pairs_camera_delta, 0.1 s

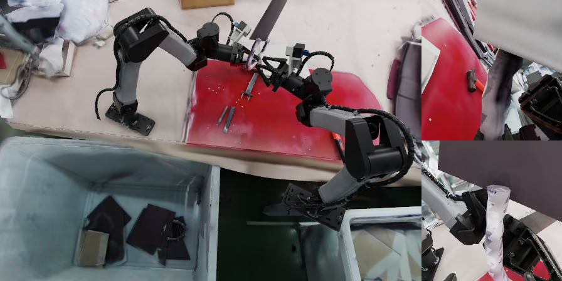R 167 -249 738, -81 -58 12, 54 -63 56, 50. L 162 -292 820, 98 21 -5, -9 15 -99, 14. Camera 826, -1 -32 -95

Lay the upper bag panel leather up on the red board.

R: position x=-16 y=-16 z=+8 rotation rx=-0.4 ry=+1.1 rz=+0.7 grip=-1 | L: grip=-14
